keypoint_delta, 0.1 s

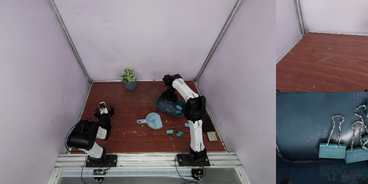R 242 768 527, 4 100 -7, 85 -7 -52, 68. L -283 755 473, -33 12 94, 94 9 32, 87. Camera 874, -1 77 64, 100 1 0

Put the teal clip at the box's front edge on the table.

R498503494502503489507493482 L500500500
